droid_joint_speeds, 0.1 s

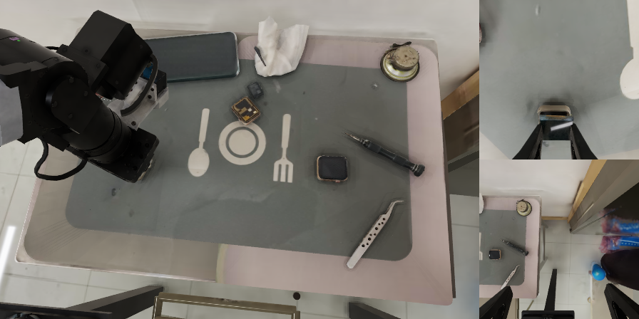R joints -12 78 98 -85 -6 -12, 276 -353 310, 45 2 -89, 2 -100 -1, 94. L joints -23 97 56 -48 0 -1, 256 200 29, 1 0 -100, -38 -93 0, 30. Camera 130 15 506, 28 6 -96, 8 -100 -4

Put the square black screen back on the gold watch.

[0.00, 0.00, 0.00, 0.00, 0.00, 0.00, 0.00, -0.01, 0.01, 0.01, 0.00, 0.00, -0.01, 0.73]
